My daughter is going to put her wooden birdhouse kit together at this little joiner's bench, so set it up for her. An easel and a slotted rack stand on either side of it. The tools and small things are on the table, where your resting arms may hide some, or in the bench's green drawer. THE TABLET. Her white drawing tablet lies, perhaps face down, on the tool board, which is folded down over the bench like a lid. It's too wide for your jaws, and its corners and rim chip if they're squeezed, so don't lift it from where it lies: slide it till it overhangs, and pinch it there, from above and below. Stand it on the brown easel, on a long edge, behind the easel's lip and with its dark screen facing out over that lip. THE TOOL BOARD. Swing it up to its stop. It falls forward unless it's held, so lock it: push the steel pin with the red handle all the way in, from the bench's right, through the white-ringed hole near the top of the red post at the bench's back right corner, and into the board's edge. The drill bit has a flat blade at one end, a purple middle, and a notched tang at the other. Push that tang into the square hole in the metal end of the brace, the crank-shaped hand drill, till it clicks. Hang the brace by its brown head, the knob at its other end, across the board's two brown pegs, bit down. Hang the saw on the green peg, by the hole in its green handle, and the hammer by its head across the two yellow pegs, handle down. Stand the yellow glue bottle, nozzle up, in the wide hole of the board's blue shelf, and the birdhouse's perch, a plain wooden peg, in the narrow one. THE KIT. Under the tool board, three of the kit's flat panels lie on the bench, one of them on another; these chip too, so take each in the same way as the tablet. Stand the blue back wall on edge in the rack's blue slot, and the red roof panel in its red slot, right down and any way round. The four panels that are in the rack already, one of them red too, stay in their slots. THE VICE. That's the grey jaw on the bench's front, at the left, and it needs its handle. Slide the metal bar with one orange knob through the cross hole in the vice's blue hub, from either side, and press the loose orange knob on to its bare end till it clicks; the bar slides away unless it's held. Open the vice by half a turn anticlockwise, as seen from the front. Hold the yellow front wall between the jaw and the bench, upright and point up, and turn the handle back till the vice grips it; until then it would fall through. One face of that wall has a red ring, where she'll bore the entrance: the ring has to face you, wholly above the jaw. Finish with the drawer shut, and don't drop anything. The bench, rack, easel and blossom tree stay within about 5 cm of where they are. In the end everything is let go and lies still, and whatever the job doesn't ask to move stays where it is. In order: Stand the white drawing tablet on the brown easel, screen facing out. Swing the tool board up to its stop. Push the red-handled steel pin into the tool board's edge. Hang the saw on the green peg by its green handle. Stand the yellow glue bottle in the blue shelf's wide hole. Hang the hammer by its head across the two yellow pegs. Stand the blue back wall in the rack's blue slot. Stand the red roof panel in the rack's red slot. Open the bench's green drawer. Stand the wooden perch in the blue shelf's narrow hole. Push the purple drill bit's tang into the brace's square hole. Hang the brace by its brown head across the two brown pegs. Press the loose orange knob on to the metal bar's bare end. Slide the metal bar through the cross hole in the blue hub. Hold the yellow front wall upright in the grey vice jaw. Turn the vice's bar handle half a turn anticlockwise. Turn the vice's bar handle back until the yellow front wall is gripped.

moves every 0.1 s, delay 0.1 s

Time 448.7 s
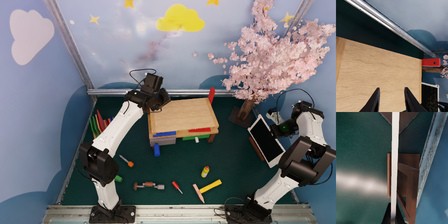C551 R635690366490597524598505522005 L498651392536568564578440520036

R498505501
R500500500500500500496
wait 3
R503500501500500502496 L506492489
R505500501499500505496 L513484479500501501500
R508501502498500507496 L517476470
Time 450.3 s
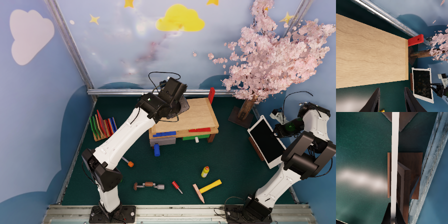C551 R639691366477595519596519521007 L518639369537568563581443513036

R503500502 L509495467507496507500
R503501502501501502494 L509505471509496509500
R503501502501501502494 L508514475510496511500
R503501502 L506516481511496510500
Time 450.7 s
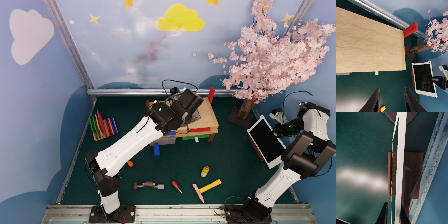C551 R639690366476595519596519522012 L526642358532568566587451508036

R504501502501501502506 L508518488514497510500
R505502502501501501506 L507519493516497509500
R506502502 L505514496516498508500
R507503503501501499508 L505515498517498508500
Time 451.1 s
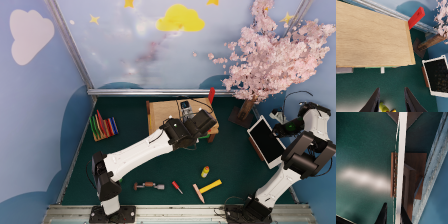C551 R638690366474595519595522522017 L532654353525566571593463502036

R507503502501501499508 L505517501518499508500
R508503503 L504519501518499508500
R508501502501501499505 L504522503518499508500
R509498501501501499505 L505522505518499507500
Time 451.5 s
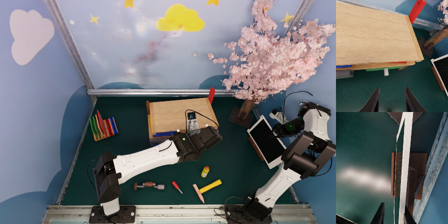C551 R638690366473595519595522522027 L535664351520558579596473495036

R509496501 L506524506517499507500
R512490501502501498500 L506530508517498508500
R514485500503502497500 L507536508517498509500
R517481501504502497500 L505538508516498509500
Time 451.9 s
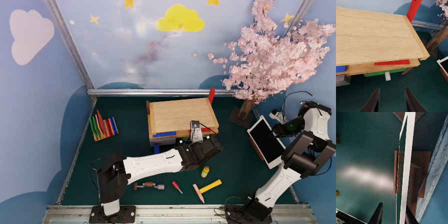C551 R636688364470594515594526522030 L538675353517548586598481491036

R521476502505502495500 L504537509515498508500
R524472503507503494500 L504533510515498506500
R528470505510503492500 L503530510514498505500
R532472509512504490500 L501520507511498504500
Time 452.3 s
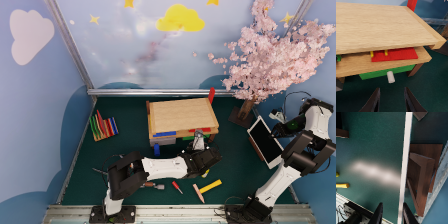C551 R634685361464593506592534522030 L540689355514540591599491488036

R534475512514504488500 L500516505510498503500
R536478515516505487500 L499512505509498502500
R500500500500500500500 L500500500500500500500
R500500500 L500500500500500500500
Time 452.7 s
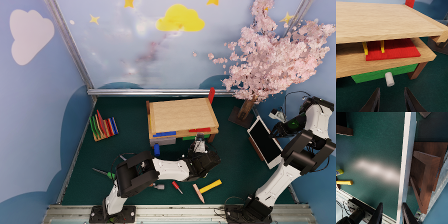C551 R633684361463593505591535522030 L541694357514534593599494488036

R500500500 L499496499
R500499499 L499495500
R499499499 L499496499
R498499498 L499496499
R497499498 L498496500
R496499498 L498496500
R496499497 L499496500
R495499497 L499496499
R494499497 L499496500
R493499496 L498496500
R492499496 L499496500
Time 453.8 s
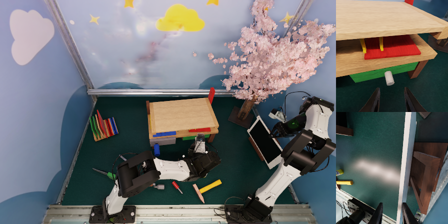C551 R633684361463593506591535522030 L541694357514535593599494487036

R491498495 L499496500
R491497494 L499496500
R490496493 L499497500
R490495492 L499498500
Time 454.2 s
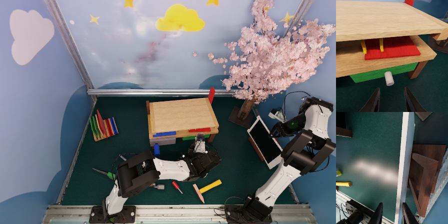C551 R634685362464593507591534523030 L541693357514535593599494487036

R490495492
R490495492
R490495492
R490493492
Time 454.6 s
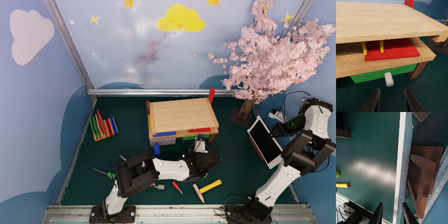C551 R634686362465593508592533523030 L541693357514535593599493487036

R490492492
R491491493
R491492493
R492492494
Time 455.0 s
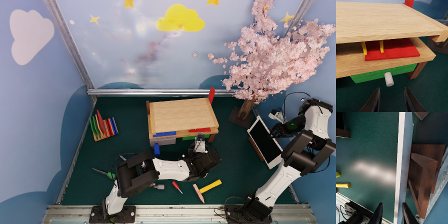C551 R634686361464593508592533522030 L541693357514535593599493487036

R492494495
R492497495
R493499496497499502500
R494499495497499502500
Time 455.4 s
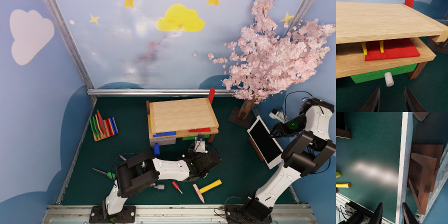C551 R634684361465593509592532522030 L541693357514535593599493488036

R494499495497500502500
R494499495497500502512 L493494499
R495499495497500502512 L486488498
R495499494497500502517 L476482495501500500495
R496499494497500502511 L470480492502500500495
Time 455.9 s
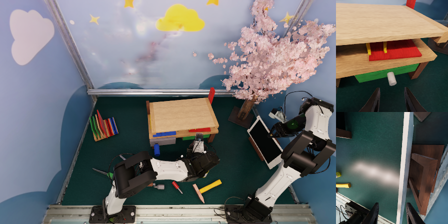C551 R633684361465593509592532522046 L538690356514534593599492488035

R496499494497500502517 L463486491503499501485
R496499494497500502511 L460490491504499502487
R496499494497500502506 L464493493505499502493
R496499494497500502512 L464493496505498502488
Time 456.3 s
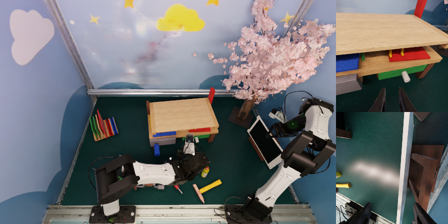C551 R633684361465593509592532522062 L525686351514531594599493488020

R496499494497500502511 L463492498506498501489
R496499494497500502506 L462493499506497501495
R496499494497500502507 L460494499507497501494
R496499494497500502507 L461494500508497501494
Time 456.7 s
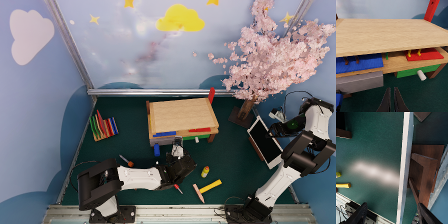C551 R633684361465593509592532522077 L512684349511526596599494490000

R496499494497500502500 L463495501508497501500
R496498494498500501500 L463497505509497501500
R496497494498500500500 L463498507510497501500
R496496494 L466500508510497501500
